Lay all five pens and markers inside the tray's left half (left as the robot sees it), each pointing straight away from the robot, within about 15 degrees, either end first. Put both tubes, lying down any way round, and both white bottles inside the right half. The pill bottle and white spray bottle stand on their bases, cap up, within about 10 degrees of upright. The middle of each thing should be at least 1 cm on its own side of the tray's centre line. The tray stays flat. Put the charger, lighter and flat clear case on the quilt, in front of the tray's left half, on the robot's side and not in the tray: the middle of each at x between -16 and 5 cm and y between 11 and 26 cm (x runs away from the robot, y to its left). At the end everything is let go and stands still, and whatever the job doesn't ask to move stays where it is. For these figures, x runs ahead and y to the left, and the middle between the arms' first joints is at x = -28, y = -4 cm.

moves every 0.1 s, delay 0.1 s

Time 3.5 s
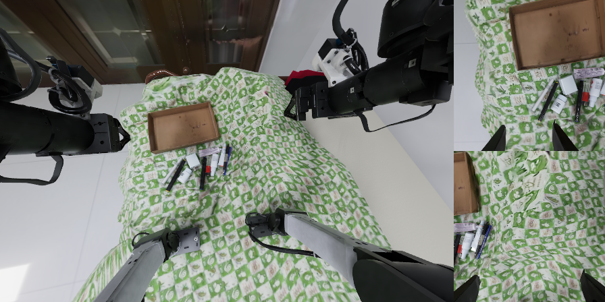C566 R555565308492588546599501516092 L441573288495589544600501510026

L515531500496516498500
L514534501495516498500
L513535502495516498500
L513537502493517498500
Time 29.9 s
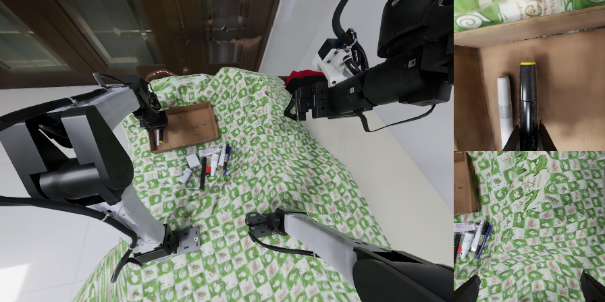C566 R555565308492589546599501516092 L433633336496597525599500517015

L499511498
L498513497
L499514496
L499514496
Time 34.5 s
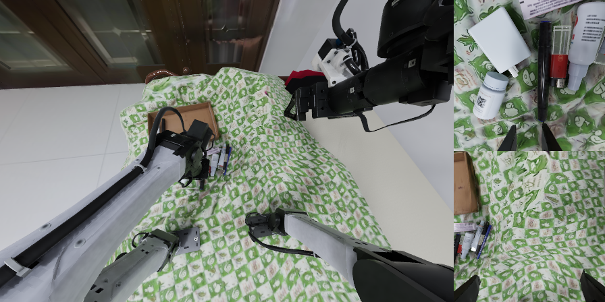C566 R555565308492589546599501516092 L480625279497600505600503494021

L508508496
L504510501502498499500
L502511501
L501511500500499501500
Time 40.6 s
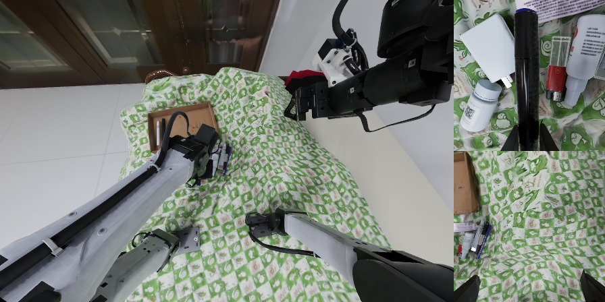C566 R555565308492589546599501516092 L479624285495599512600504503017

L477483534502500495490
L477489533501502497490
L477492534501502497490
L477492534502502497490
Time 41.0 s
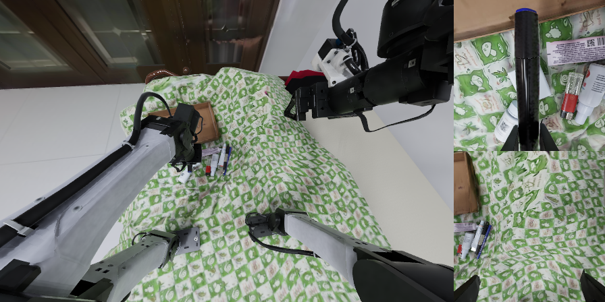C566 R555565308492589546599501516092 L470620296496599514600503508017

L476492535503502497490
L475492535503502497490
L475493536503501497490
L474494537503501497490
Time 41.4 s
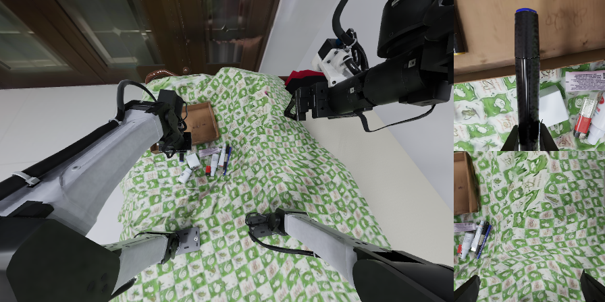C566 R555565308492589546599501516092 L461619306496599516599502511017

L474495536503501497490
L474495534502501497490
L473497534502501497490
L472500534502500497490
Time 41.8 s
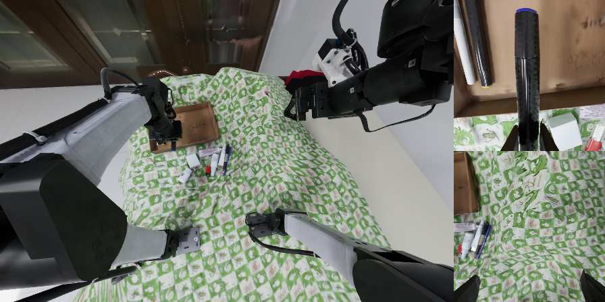C566 R555565308492589546599501516092 L451619317496598517599501515017

L473502532502500496490
L475511529501500496490
L478519527502500496490
L483521522502500496490
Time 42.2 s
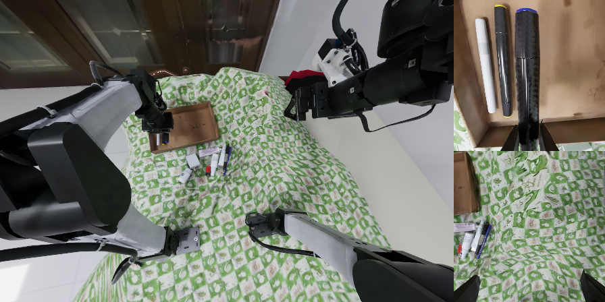C566 R555565308492589546599501516092 L442623326497598517598500518017

L492522516502501498490
L499520512502502499490
L503519508
L505522501499502500490
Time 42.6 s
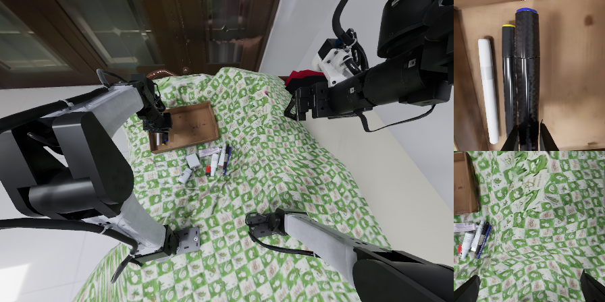C566 R555565308492589546599501516092 L440629330496598521598500520017

L505523498497502500490
L506517498498502500490
L504515499
L503514498
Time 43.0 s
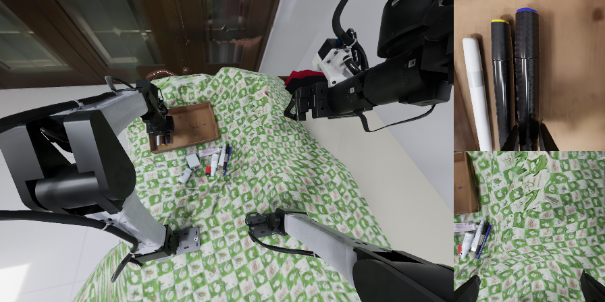C566 R555565308492589546599501516092 L440633330496598520598500519017

L503514498
L503515497
L503516497
L503514497
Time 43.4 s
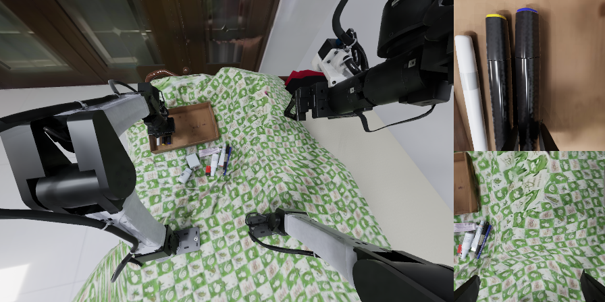C566 R555565308492589546599501516092 L440635330496598521598500519017

L503513497497501499490
L503513497497501499490
L503512497
L503512497497501499490
L503512497
L503512497
L503512497
L503512497497501499490
L503512497
L501495504502501500514
L498479511506500501506
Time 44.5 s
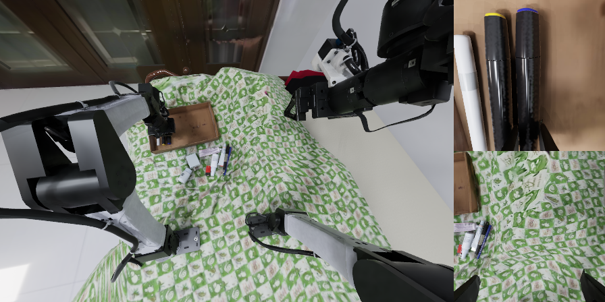C566 R555565308492589546599501516092 L440636330496598521598500519023

L499463510507500501500
L499447509507500501500
L508448498506497501500
L516453490508495501500
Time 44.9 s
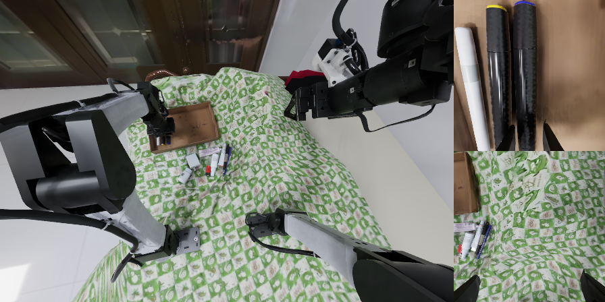C566 R555565308492589546599501516092 L441631328496598518598500519023

L524463479506493500500
L518476480503494500500
L518482478502493500500
L520483474502491500500
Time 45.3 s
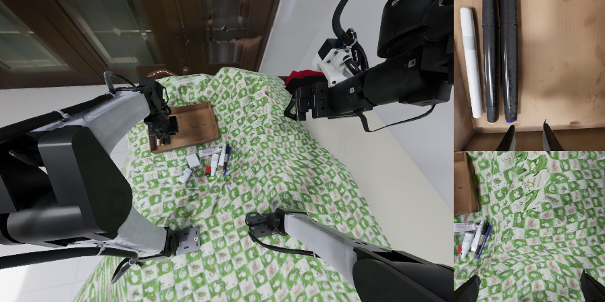C566 R555565308492589546599501516092 L448626322495598519597500524023

L527480469502490499500
L520478480504492500500
L518482479504491500500
L519486473502490500500
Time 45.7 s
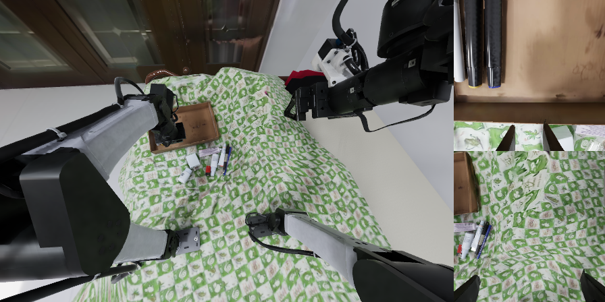C566 R555565308492589546599501516092 L456624313494598518595501530023

L524487467502489500500
L517485477503490500500
L516489477503489500500
L517494475502488500500
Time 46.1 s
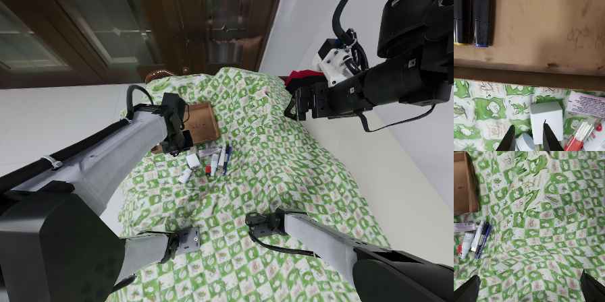C566 R555565308492589546599501516092 L463624304492598516593501537023

L520497473502488500500
L515494480503490500500
L508498491503492500500
L504502499504495500500
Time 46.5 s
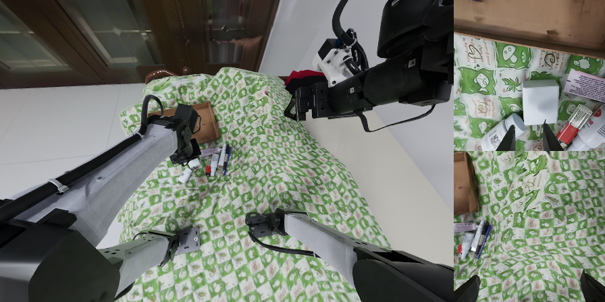C566 R555565308492589546599501516092 L469626296491599513590503544023

L503505502504497499500
L503506502503498500500
L503506502
L503506502
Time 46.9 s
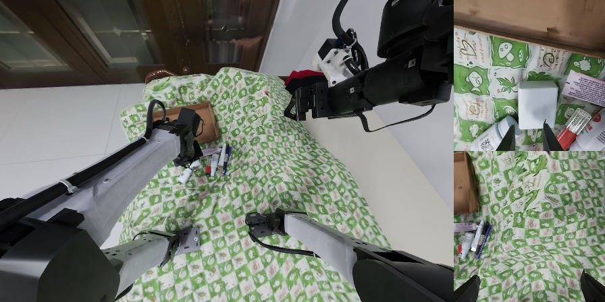C566 R555565308492589546599501516092 L470629297491598516589501546023

L502507501
L502506501
L502506501
L501503501
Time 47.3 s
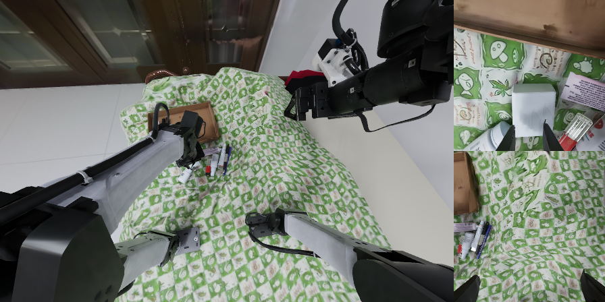C566 R555565308492589546599501516092 L471632297491598516589501547023

hold
hold
L500498501
L500498501
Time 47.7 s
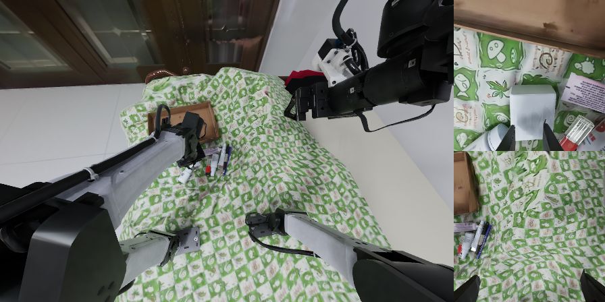C566 R555565308492589546599501516092 L471632297491598515588501547023

L500498501
L500498501
L500498500
L500498500
L500498500
L500498501
L500497501
L500498501
L500497501
L500497501
L500498501
L500498501
L500497501
L500497501
L500498501
L500497501
L500498501
L500498501
L500497501
L500497501
L500497501
L500499501501501499535
L500500501501501499535
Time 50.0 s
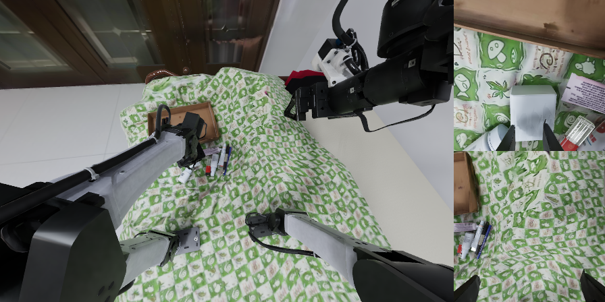C566 R555565308492589546599501516092 L471633297490598516588501547041

L500500500500501499517
L500501500
L500505502
L500510502500500500500
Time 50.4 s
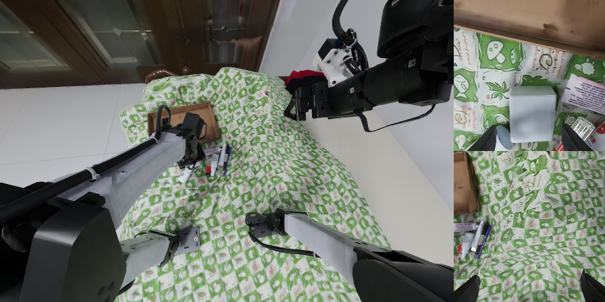C566 R555565308492589546599501516092 L471633298491598517588500547058

L499513501
L499514499
L499512500
L499511500
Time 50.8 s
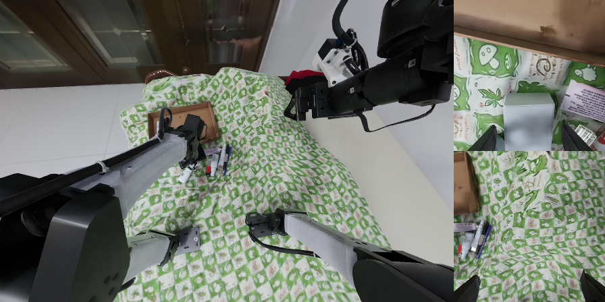C566 R555565308492589546599501516092 L471636299491598517588500547058

L498511500499500501500
L498510499
L498507499
L498505499
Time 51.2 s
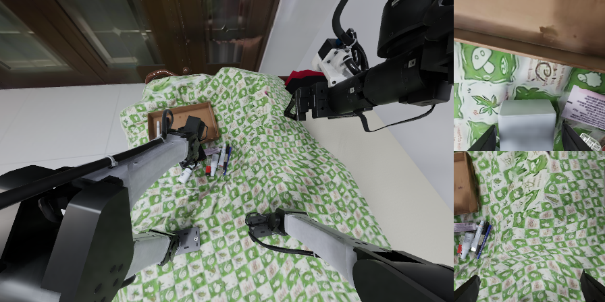C566 R555565308492589546599501516092 L471638299490598518588500547058

L499504499
L499504499
L499503499
L499503499
L499503499
L499503499
L499503499
L499503499
hold
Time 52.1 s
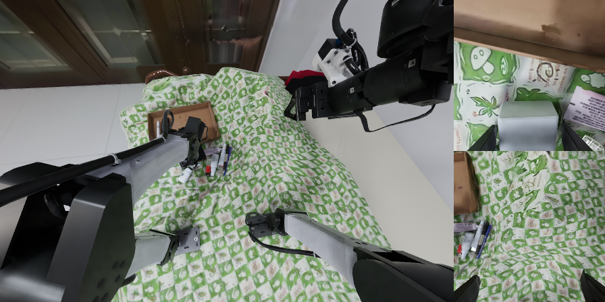C566 R555565308492589546599501516092 L471639299490598517588501547058

hold
hold
L500500500500500500480
L500500501500500500480
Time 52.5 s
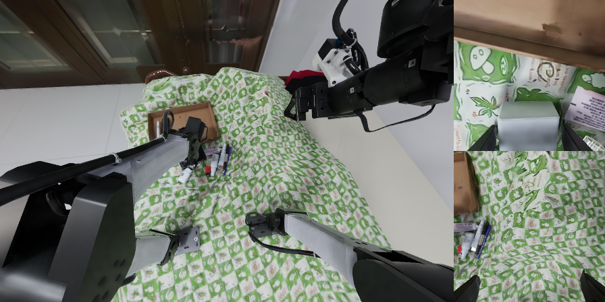C566 R555565308492589546599501516092 L471639299490598517588501547047

L502493506503500500490
L503486512505500499492
L503472511505501498492
L502457511505501498492
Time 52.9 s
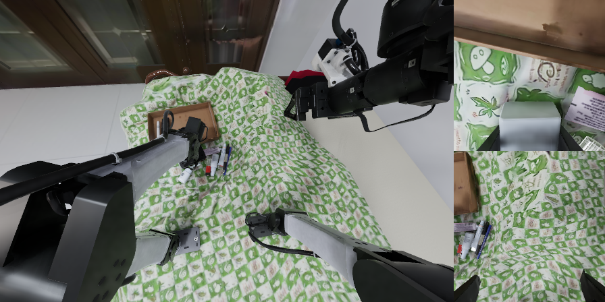C566 R555565308492589546599501516092 L471639299489598516588502547046

L499448511505507496490
L496444513505512494490
L485458509503517494490
L475471506501520495490
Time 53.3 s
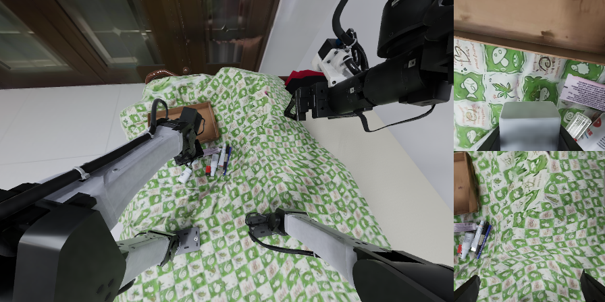C566 R555565308492589546599501516092 L468627299492599514591501541046

L469483501499523496490
L468488501499525496490
L470495502500526495490
L474502502500526495490
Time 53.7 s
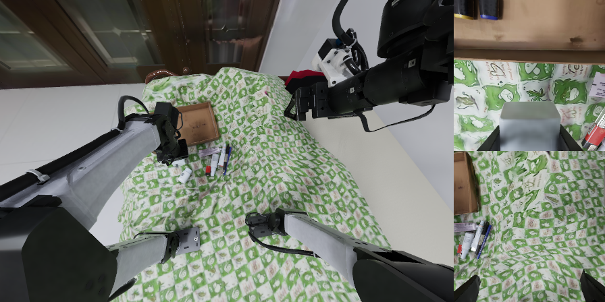C566 R555565308492589546599501516092 L456627297496599510597502525046

L486502502500521496490
L497511504500515498490
L504515504501509499490
L505519501500505499490
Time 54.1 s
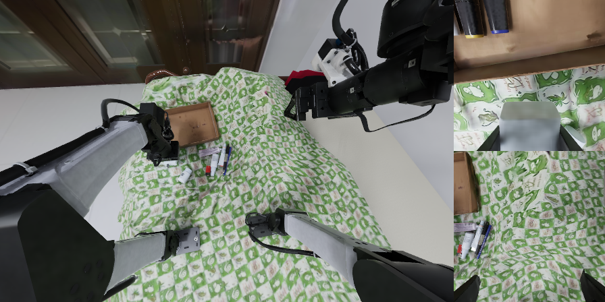C566 R555565308492589546599501516092 L451630298498599510599501510046

L505517498499503499490
L505514499
L505507500
L504506500
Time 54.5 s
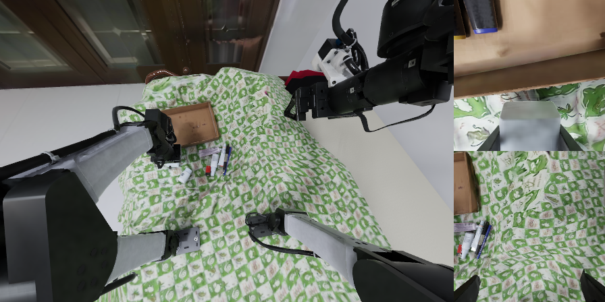C566 R555565308492589546599501516092 L452635297498600509600501509046

L504506500
L504508499
L504508498
L504508499
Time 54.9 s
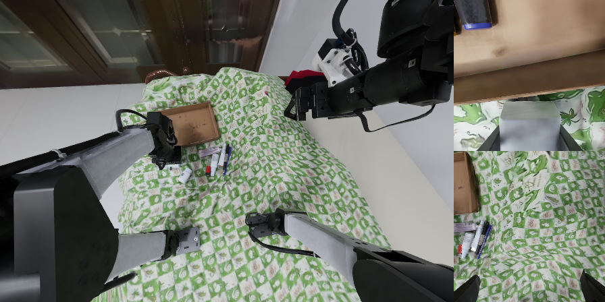C566 R555565308492589546599501516092 L452637297498600509600501509046

L504507499
L504507499
L504507499
L504507499
L504507499
L504507499
L504506499
L504507499
L504507499
L502497505503501500514
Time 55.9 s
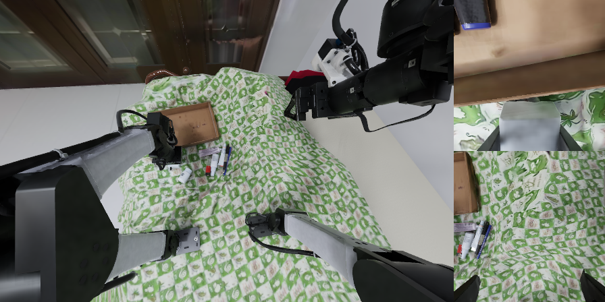C566 R555565308492589546599501516092 L452638297497600510600502509046

L499487511505500501510
L500473509504501500506
L501459508503501500500
L503457508500507500500
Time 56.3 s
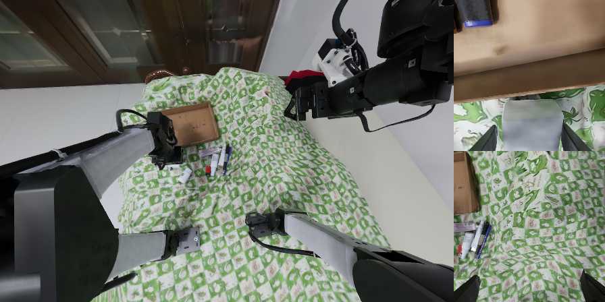C566 R555565308492589546599501516092 L452635296497600506600502509056

L506461508497512500500
L511472500492516500500
L513481494488517500500
L515487489486517501500
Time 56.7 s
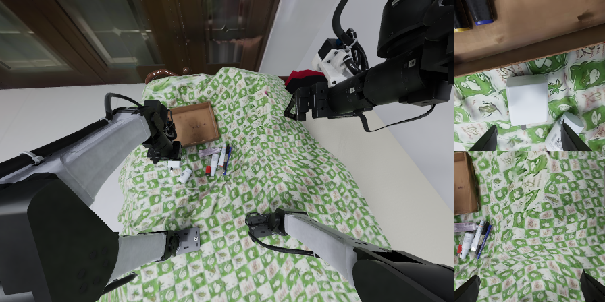C566 R555565308492589546599501516092 L454626294497600495600503498056

L514487488486517501500
L515485489486517502500
L514485489486517502500
L515487488486517503500
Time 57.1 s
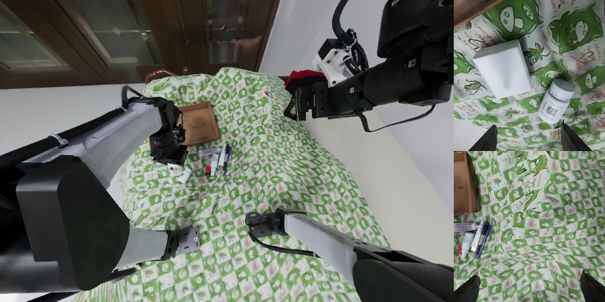C566 R555565308492589546599501516092 L459623287493596475598502480056

L515488487486517504500
L513493489486517504500
L511499490486516505500
L507507496491511503500
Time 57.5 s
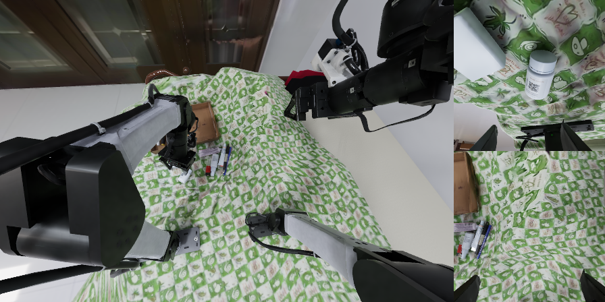C566 R555565308492589546599501516092 L464622280482589459593502463056

L505511502497507502500
L504511504500504500500
L504510502
L503510498
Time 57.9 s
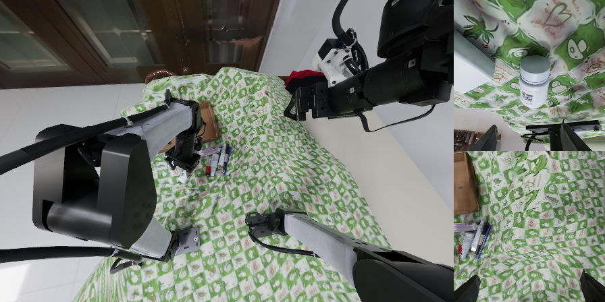C566 R555565308492589546599501516092 L465626281477588458591503458056

L503509498499502500500
L503509498
L504508498
L503509498
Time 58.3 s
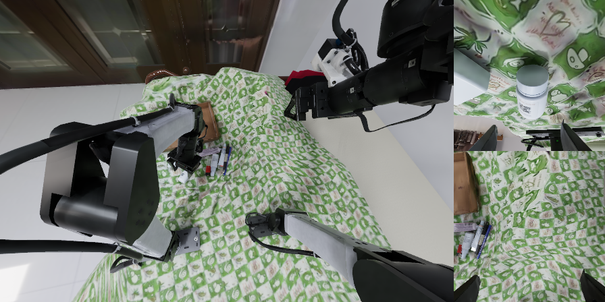C566 R555565308492589546599501516092 L465629281477588458590503457056

L503506498
L502503498
L502501499
L502501499
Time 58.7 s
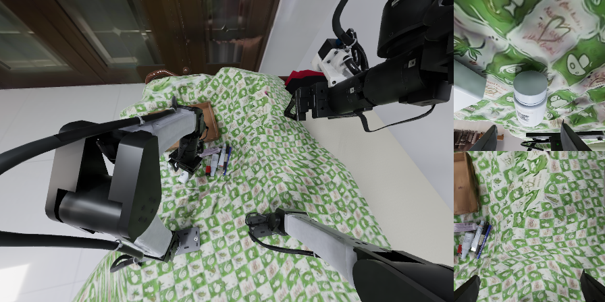C566 R555565308492589546599501516092 L466630281476588458590503456056

L502501499
L502501499
L502500499
L502500499
L502500499
L502500499
L502500499
hold
L502500499
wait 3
L501506499499500500494
L500511499499500500494
L500514499
L500512499498499500500
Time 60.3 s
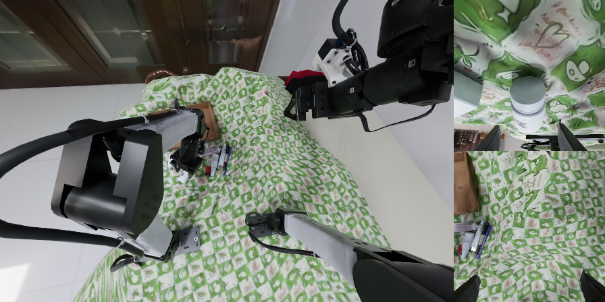C566 R555565308492589546599501516092 L466633281476587457590503456051

L500510500
L500509500
L500509501500499500500
L500509500
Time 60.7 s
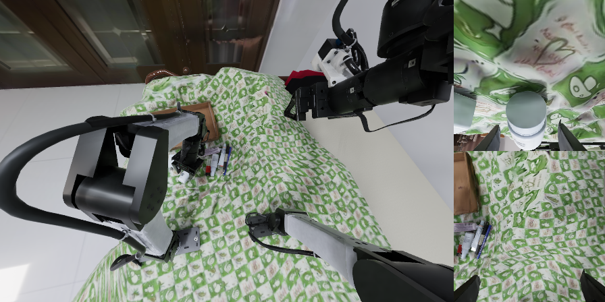C566 R555565308492589546599501516092 L466636281476586456590503456051

L500507500
L499504499
hold
hold
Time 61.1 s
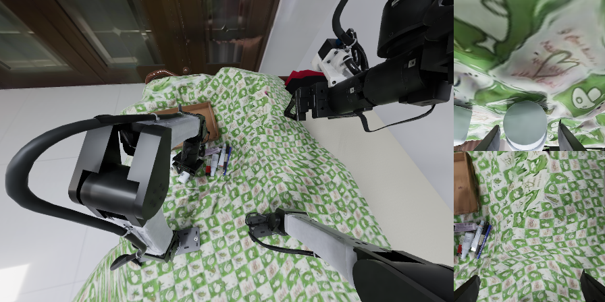C566 R555565308492589546599501516092 L466638281475586455590503456051

hold
hold
hold
hold
L500499500500500500475
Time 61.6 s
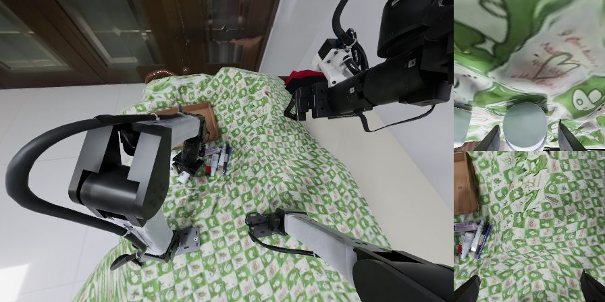C566 R555565308492589546599501516092 L466638281476586456590503456051

L501499500500500500475
L501499500500500500489
L501499500500500500493
L502496505502500500493
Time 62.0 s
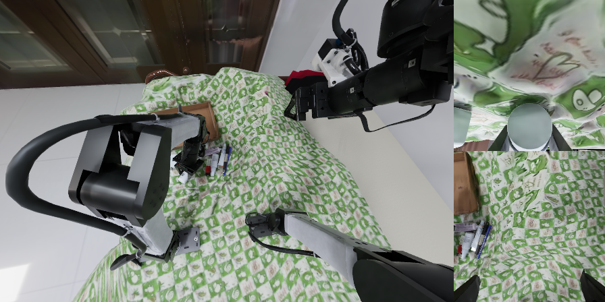C566 R555565308492589546599501516092 L466638281476586456590503456033

L503493510504500499493
L503478509505500499504
L502463508505501498500
L503456513512500494500
L503456522521500490500
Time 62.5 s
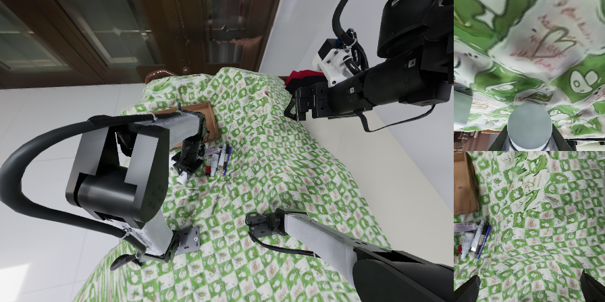C566 R555565308492589546599501516092 L466632280476586456590503456033

L504461531525502488500
L504468538526503488500
L505474543525505489500
L506476543524505489490
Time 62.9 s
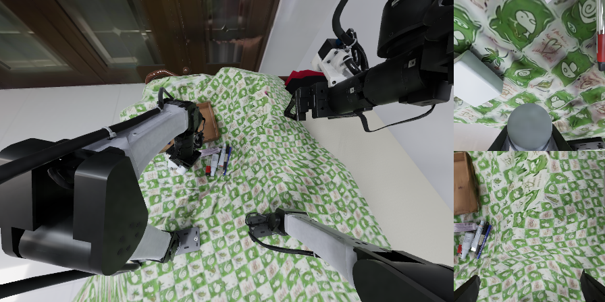C566 R555565308492589546599501516092 L467625290485596479589504455033

L505478542525505489504
L505480541525505488500
L505480539525506489500
L505482534522506489500
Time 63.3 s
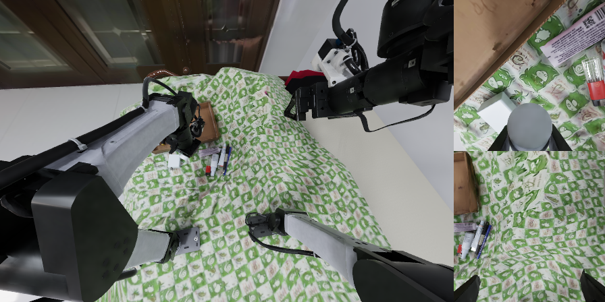C566 R555565308492589546599501516092 L469622305495600507589508454033

L505483533521506489500
L505482534522505489500
L506482535522505489500
L506483535522506489500
